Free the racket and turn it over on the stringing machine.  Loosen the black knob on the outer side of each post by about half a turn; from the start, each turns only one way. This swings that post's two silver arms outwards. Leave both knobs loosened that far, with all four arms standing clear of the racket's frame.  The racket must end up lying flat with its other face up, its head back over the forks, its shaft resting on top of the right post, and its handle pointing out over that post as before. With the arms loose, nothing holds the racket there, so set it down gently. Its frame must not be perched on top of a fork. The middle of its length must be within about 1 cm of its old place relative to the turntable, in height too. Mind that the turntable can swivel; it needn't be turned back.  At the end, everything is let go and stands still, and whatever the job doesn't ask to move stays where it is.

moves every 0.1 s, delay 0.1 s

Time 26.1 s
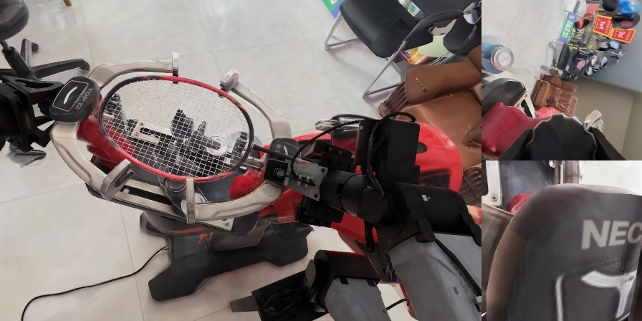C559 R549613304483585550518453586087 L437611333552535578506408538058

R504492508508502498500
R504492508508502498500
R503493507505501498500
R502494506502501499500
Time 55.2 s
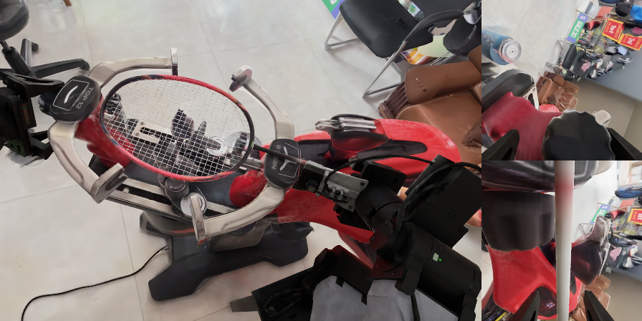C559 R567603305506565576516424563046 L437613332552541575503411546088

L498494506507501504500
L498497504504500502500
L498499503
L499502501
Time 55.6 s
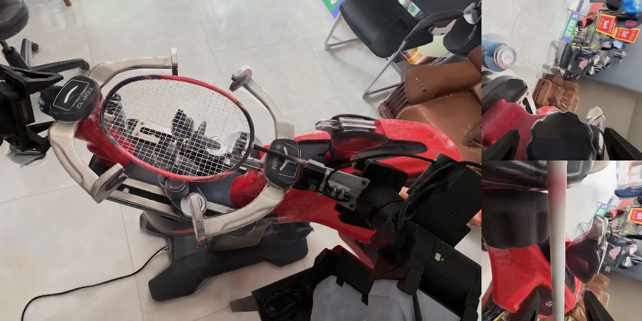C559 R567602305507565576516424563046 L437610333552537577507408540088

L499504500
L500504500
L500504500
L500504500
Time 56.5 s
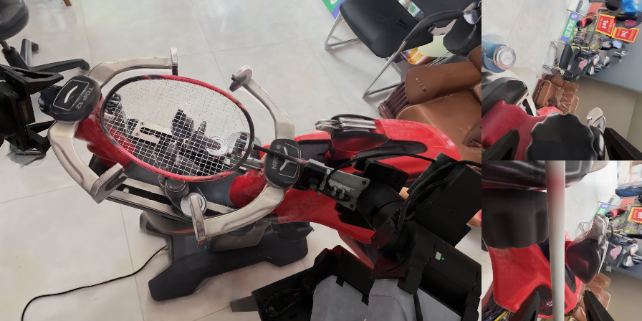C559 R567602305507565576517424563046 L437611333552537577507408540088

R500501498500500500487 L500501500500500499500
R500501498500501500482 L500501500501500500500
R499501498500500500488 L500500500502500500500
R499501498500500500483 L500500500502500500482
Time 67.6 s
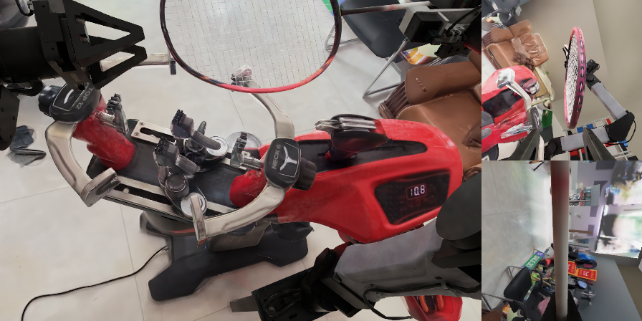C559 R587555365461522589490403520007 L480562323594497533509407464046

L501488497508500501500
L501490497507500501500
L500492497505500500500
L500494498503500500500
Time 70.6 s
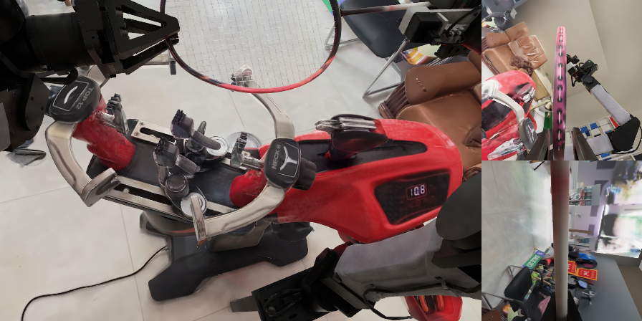C559 R587555365462523589490403521007 L490558325594495532510410459016

L501502500
L501503500
L501503500
L501503500501501501491
L501503500501501501491
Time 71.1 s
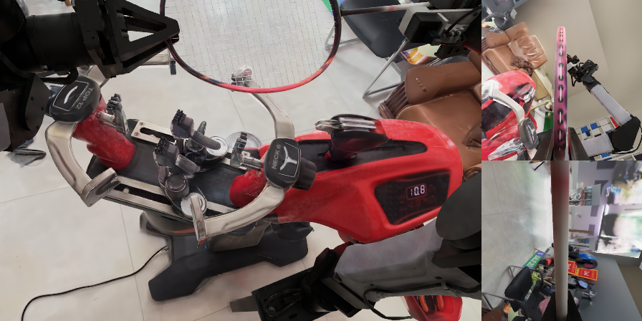C559 R587555365461523589490403521007 L490558325594495532510410458013

L501502500
L501502500
L501502500
L501502500
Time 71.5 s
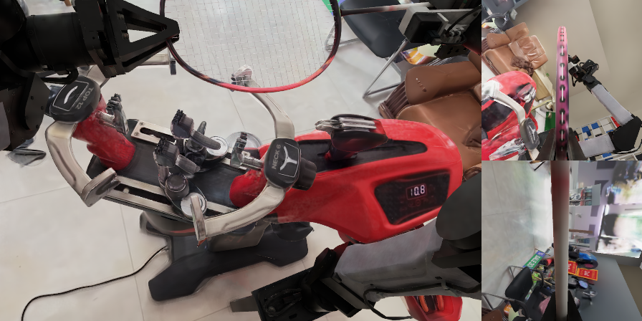C559 R587555365461523589490403521007 L490558326594495532510410458011

L501502500
L501502500
L501502500
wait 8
R500499500501500500514
R500499500501500500505
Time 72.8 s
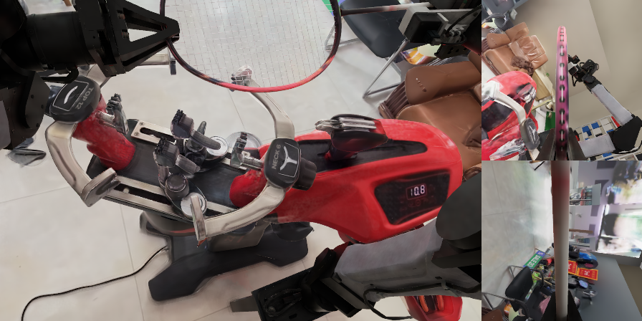C559 R587555365462523589490403521008 L490558326595496532510410457011

L500501500504499501490
L498499500509498502490
L498500500520498506490
L498500500529498509490
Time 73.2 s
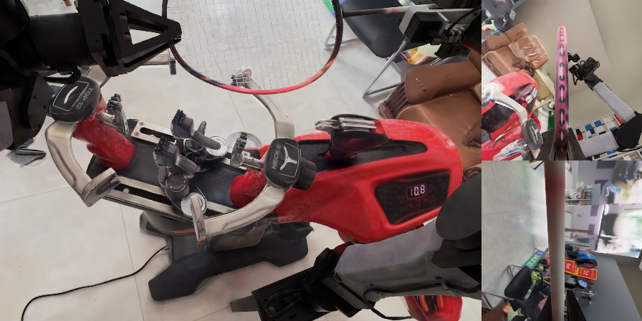C559 R587555365462523590489403520012 L491558326595495531512414450011

L498500500544497514490
L498500500555496517490
L498500500563496520490
R499502499 L498500500566496521490
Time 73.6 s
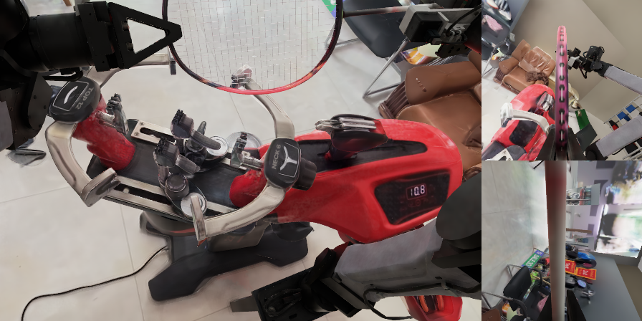C559 R587555365462522590489403520012 L491558325595495531523442422011

R499502499 L498501500568495522490
R499502499 L498501501569495522490
R499503499 L498501501569495522490
R499503499 L498501500568495522490
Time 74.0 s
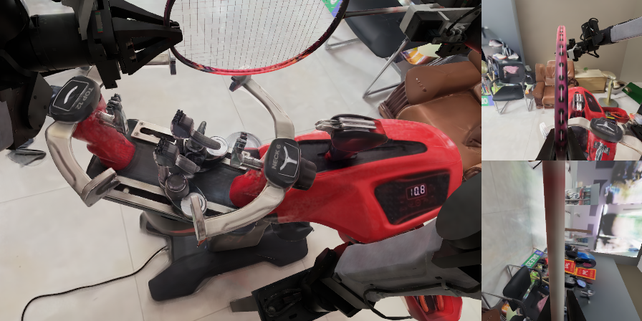C559 R587555365462522590489402519012 L491558325595495531531519407011

R499502499 L498500500568495522490
R499502499 L497500501568495522490
L497500501568495522490
L497500501568495521490
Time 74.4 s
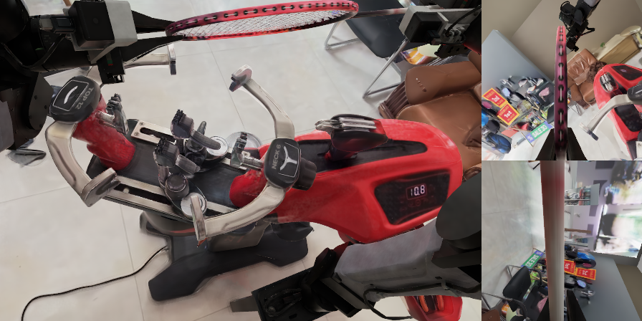C559 R587555365462522590489402519012 L491558325595496530522580443011

L497500501568495521490
L497500501568495521490
L497500501561495519490
L497501501553495517490
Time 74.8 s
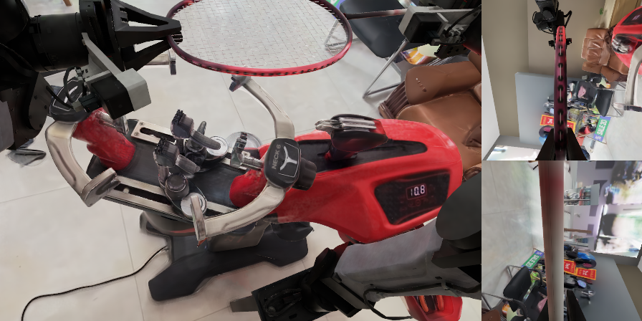C559 R587555365462522590490402520012 L491558325595496530502600506011

L497501501540496513490
L497501501529497509490
L497501501516497505490
L497501501507498503490
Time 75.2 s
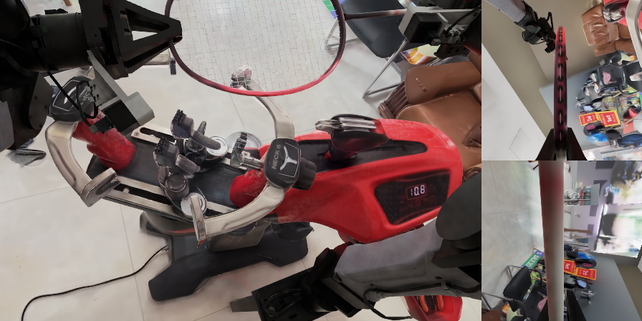C559 R587555365462522590490402520012 L491558325595496530491591539011

R500500500499500500488 L497501501502498501490
R499500500499500500488 L497501501
R500499500500500500495 L497501501497498499490
R500500500500500500495 L497501501497498499490
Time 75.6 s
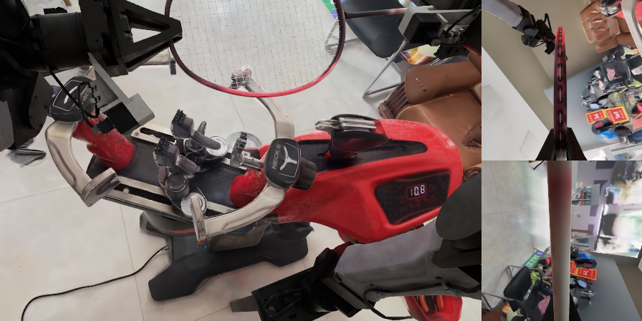C559 R587555365462522590489403520005 L491558325595496530489589545011

R500499500500500500495 L497501501497498499490
L497501501497498499490
L497501501497498499490
L497502501497498499490
L498502500497499499490
L498502500497499499490
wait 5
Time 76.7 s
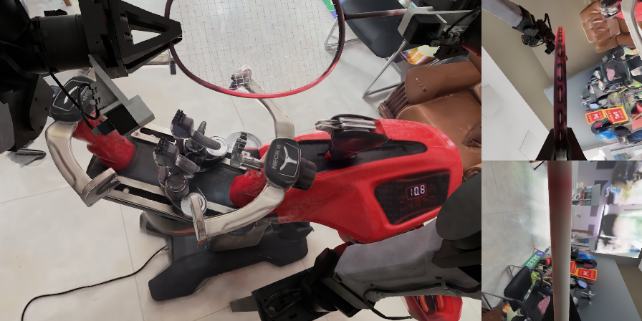C559 R587556365462523589489403520005 L491559325595496530490589545011

hold
L500500500498499500524
L500500500498499500524
L500499500500500500518
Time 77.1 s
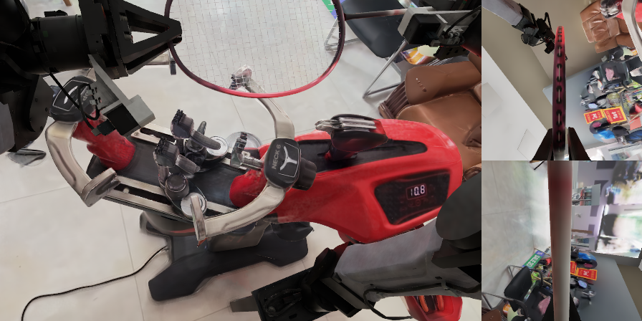C559 R587556365462523589490403521005 L491560326595496532490591541033

L500497499
L501496498504501501500
L501496498504501501500
L497495494505503501512
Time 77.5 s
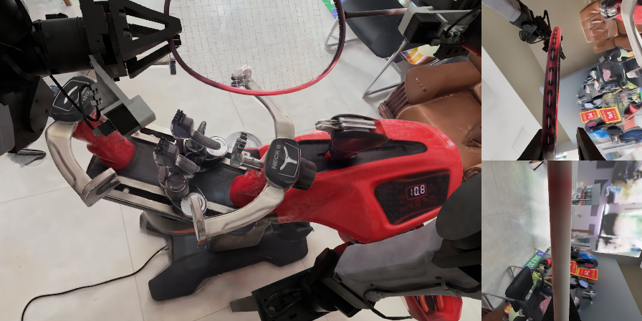C559 R587556365462523589491403521005 L491560326595496532490591540033

L493494490505504501513
L482495487505503501507
L472497485504502501500
R498499496 L462499486503496501500
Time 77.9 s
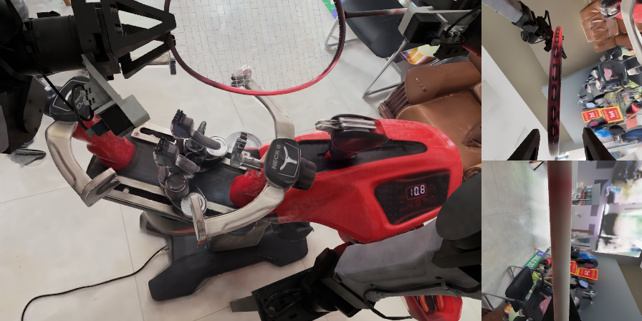C559 R587556365462523589491403521005 L488559325595496532490590541046

R496500492500500499495 L459501487502492501500
R496500492 L471500489502494501500
R493503482498500500495 L471499488502491501500
R489509473496501501495 L468501488502489501500
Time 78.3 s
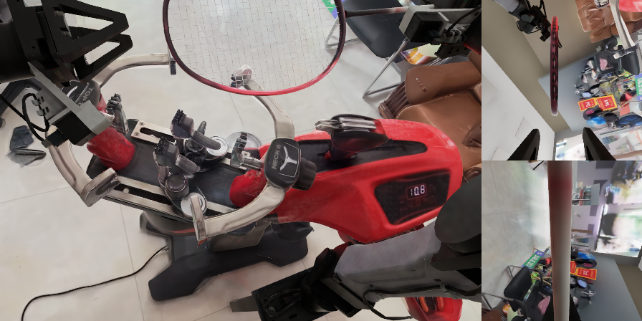C559 R586554364462522590490402519005 L475559321591496542486590540046

R489513475496500501495 L473502490501490501500
R489518469493502502495 L472500492502490502500
R490522464491504502495 L473501491501491501500
R490525464490505503495 L473504492500492501500
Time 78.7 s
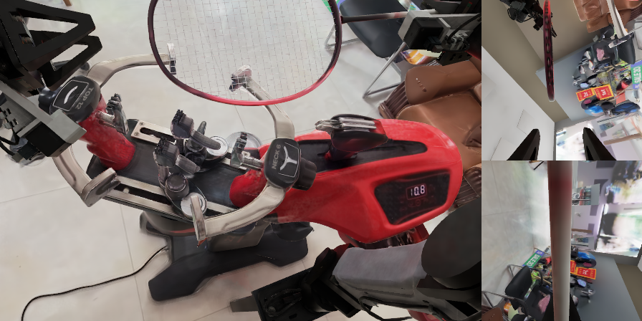C559 R583554355463524590490403522005 L466557317586496551481590540046

R489527461489507503495 L472504492500493501500
R490530461487510502495 L474503492500496501500
R493533465487510503495 L478504491500498501500
R494535463485512502495 L483504492500499500500
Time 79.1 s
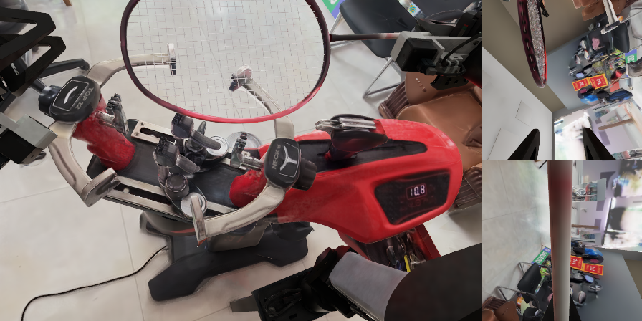C559 R579556345467528590493404527005 L458557315581496558477590538046

R495538462484513503495 L488504494500500500500
R496538466484512503495 L491504495
R495539464483513503495 L494503497
R495542463482515503495 L498505497
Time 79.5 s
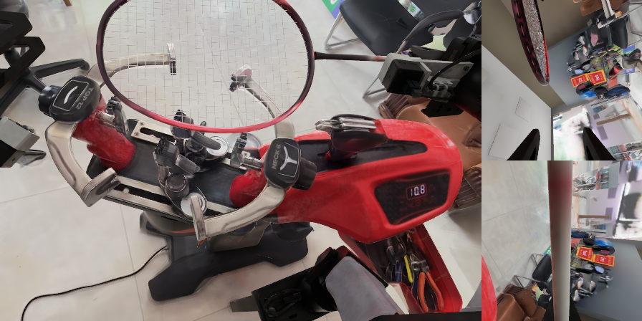C559 R575560334477536590497407537005 L453557314580495560477590538046

R497540469484513503495 L499506498
R497541468483514504495 L499506498
R498544467482516505495 L499506499
R497550463480519506495 L499506499
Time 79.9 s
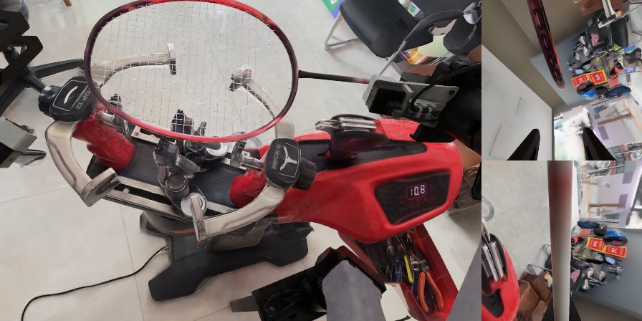C559 R573566324488546588500411546005 L453557314580495560477589538046

R496551460480520505495 L499506499
R496553461481520505495 L499507500
R495557463481519505495 L499506501
R499547474484515505495 L499505502
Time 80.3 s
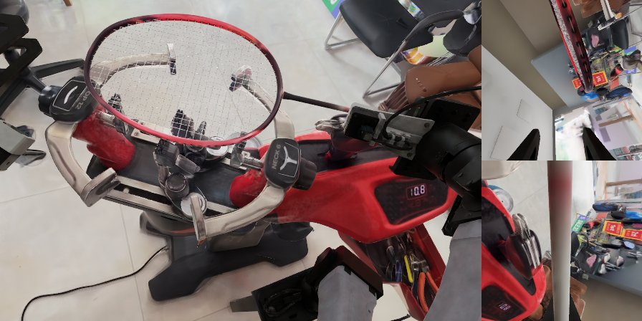C559 R570576313502556583510417555005 L453558313581496559477589539046

R499544479487511504495 L499503502
R500542484490509503495 L499502501
R497543484492506502495
R498533488493505501495
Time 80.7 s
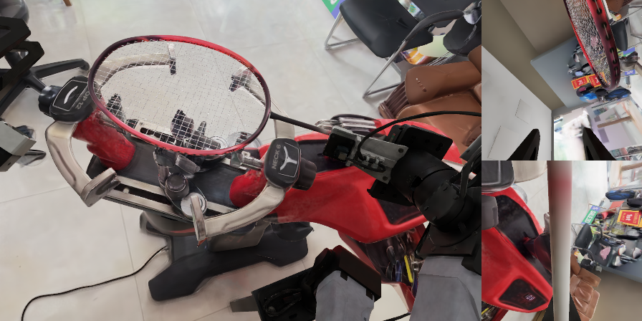C559 R568585308506561579515421560005 L453558313581496559477590538046

R500528492495503501495
R501527495496502501495
R501527496497501501495
R500524497
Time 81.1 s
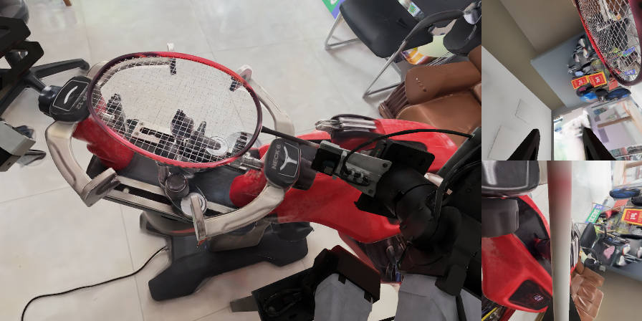C559 R567590306507563577516423562005 L453558313581496559477590538046

R500519498
R500518499
R501518500
R501519500
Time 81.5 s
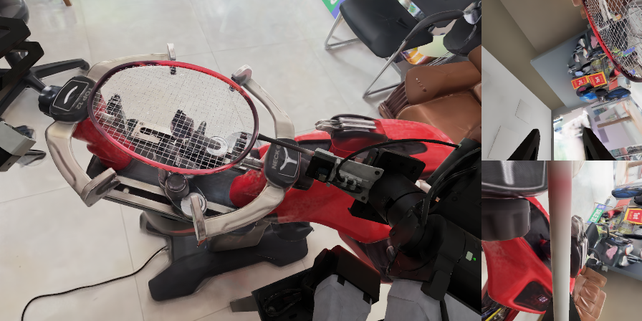C559 R567594305506564577516423562005 L453558313581496559477590538046

R502515501
R502511501
R503508502
R503508502
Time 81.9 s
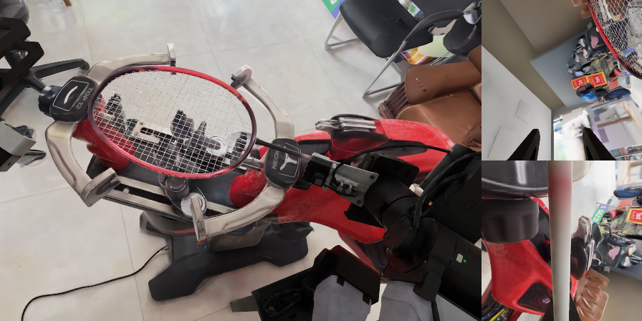C559 R567596304506564576517424563005 L453558313581496559477590538046

R503509502
R502509502
R501506503
R501501503
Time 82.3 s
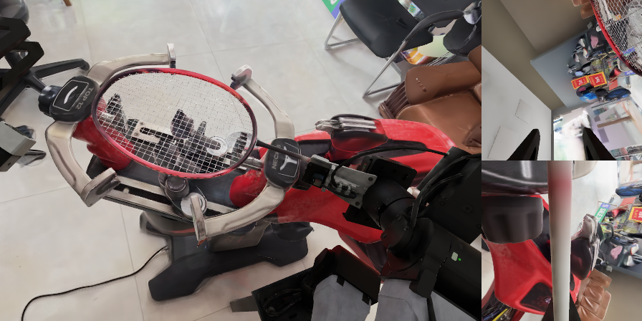C559 R567598304506565575518425564005 L453558313581496559477590538046

R501498503
R501499501
R500500501
hold
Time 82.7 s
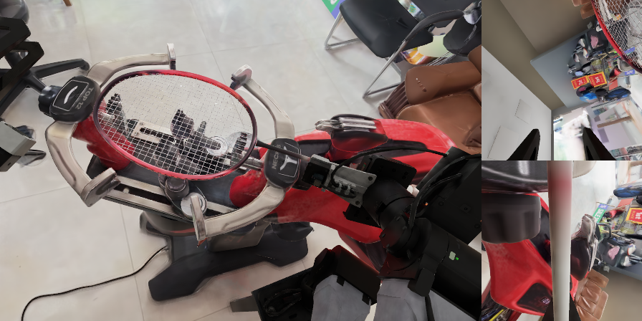C559 R567598305507564577516424562005 L453558313581496559477590538046

hold
R499502500
R499504501499500501495
R499507502
R499509503499502501495
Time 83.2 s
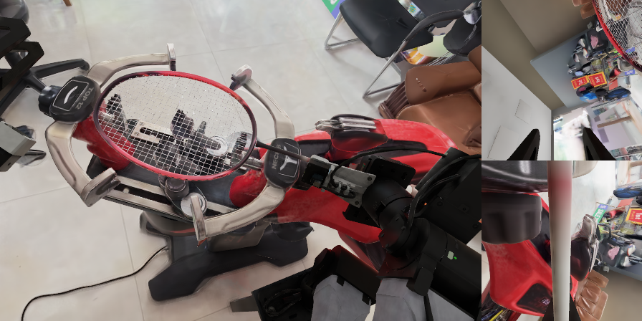C559 R567599305506564576516424563005 L453558313581496559477590538046

R499509503499503502495
R502507501500504501495
R505506500500505501495
R505508499499504500495
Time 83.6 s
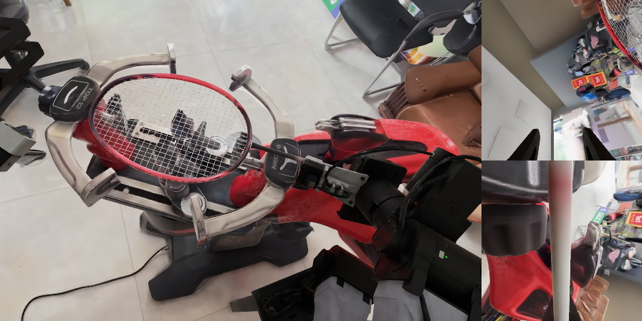C559 R566601306505563577516423562005 L453558313581496559477590538046

R504509498498504500495
R503510497498503500495
R503510497497503500495
R503508497498503500495
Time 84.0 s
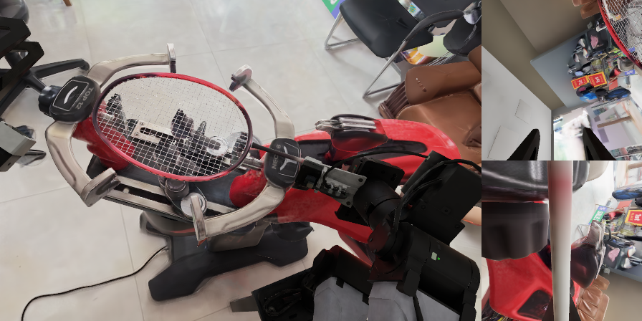C559 R566602306505563577517423562005 L453558313581496559477590538046

R503505498498503500495
R503504499499503499495
R503502499
R504501499
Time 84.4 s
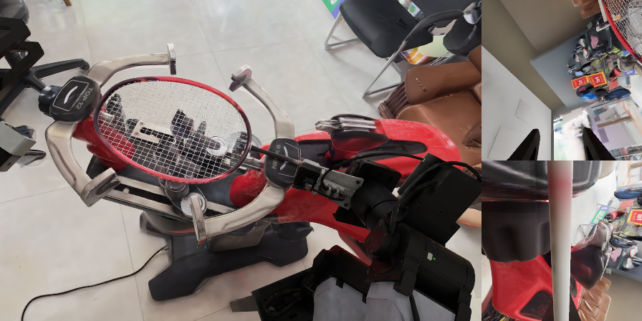C559 R566604306506564577517424562005 L453558313581496559477590538046

R503502499
R503502499499503500495
R503502499
R503502498
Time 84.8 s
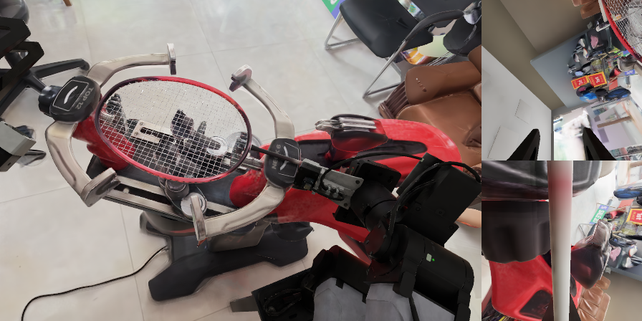C559 R566604306506564577517424562005 L453558313581496559477590538046

R503501499
R502501499
R502501499
hold
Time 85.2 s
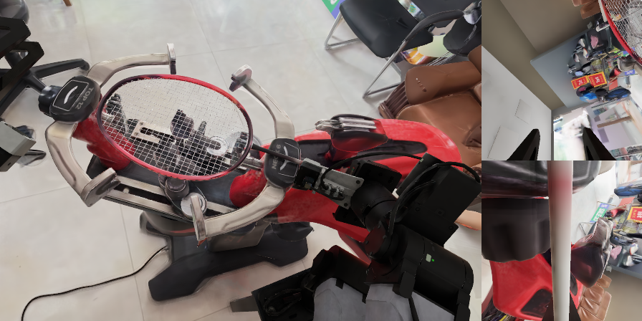C559 R567604306507564577518424562005 L453558313581496559477590538046

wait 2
R500501499499499500509
R500502499
R500502499499499500514
R498502500
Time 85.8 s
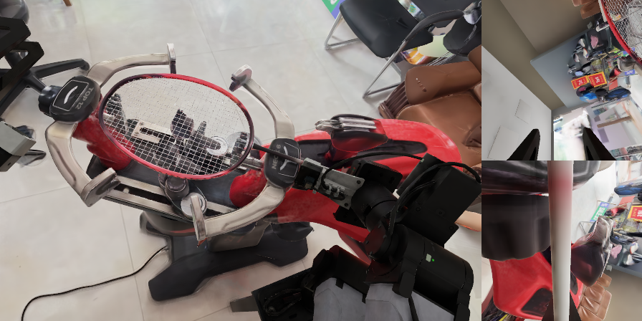C559 R567604306508564576518424562008 L453558313581496559477590538046

R497502500499498500496
R498502500499499501489
R499502500
R499501500
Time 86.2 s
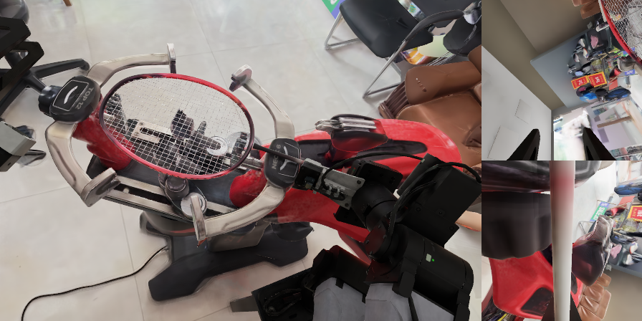C559 R567604306508564576518424562006 L453558313581496559477590538046

R498502500
hold
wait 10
R499500499500500500506
R499500499500500500506
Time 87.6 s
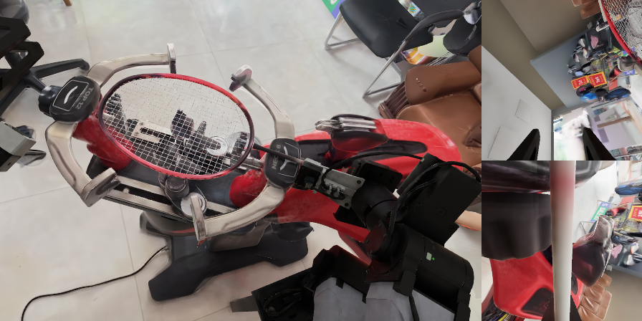C559 R567604306507564576518424562008 L453558313581496559477590538046

hold
hold
hold
hold
hold
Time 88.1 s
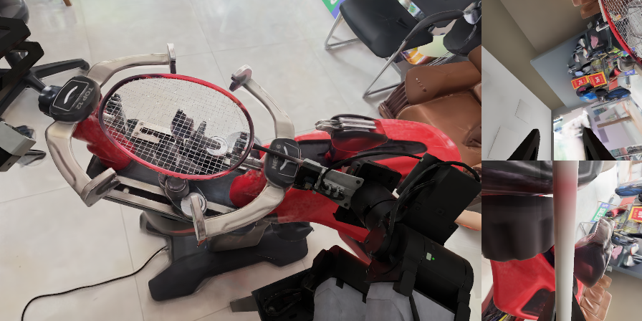C559 R567604306507565576518424563011 L453558313581496559477590538046

hold
hold
hold
hold
R501499500500500500506
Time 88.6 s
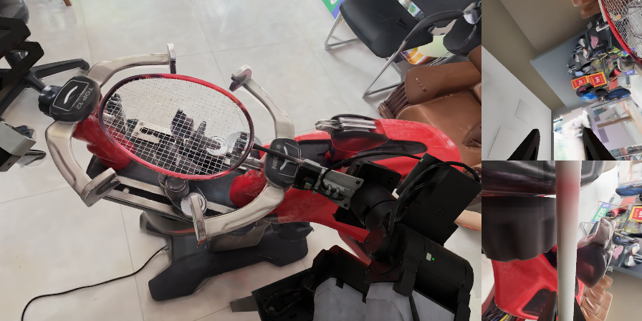C559 R567605306507565576518424563011 L453558313581496559477590538046

R501500500500500500506
hold
hold
hold
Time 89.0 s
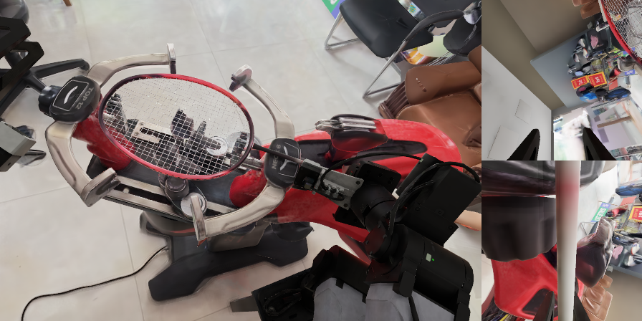C559 R567605306507565576518424563017 L453558313581496559477590538046

hold
hold
hold
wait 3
R499500501500499500527
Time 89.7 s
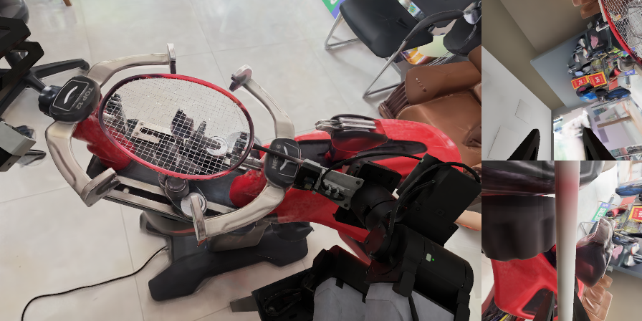C559 R567604306507565576518424563017 L453558313581496559477590538046

R500500501500500500527
R500500500500500500513
hold
hold
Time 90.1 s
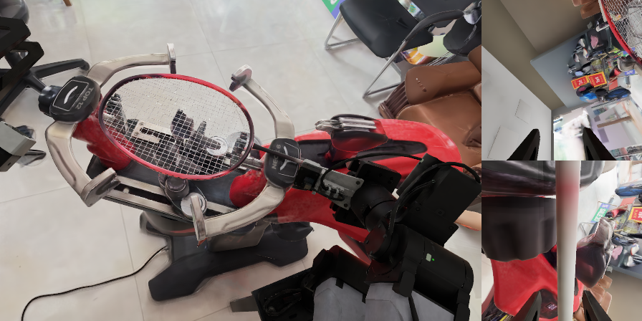C559 R567604306507564576518424563043 L453558313581496559477590538046

hold
R495501496498498501516
R491502491497495502516
R488497485497494502509
R487489482498494502500
